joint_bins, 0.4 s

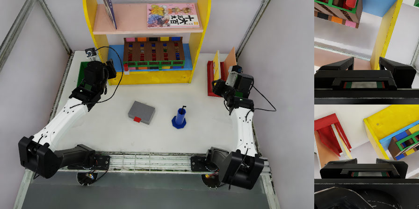R joints -13 62 52 -28 -22 16, 334 -319 232, 81 19 -56, 9 90 44, 39. L joints -23 68 59 -9 -22 -23, 380 206 320, 96 1 -27, -8 96 -26, 50. Camera -198 -24 969, 49 -1 -87, 1 -100 1

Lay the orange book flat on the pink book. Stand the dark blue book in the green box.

115 173 171 106 131 101 103 112 153 173 118 96 140 136
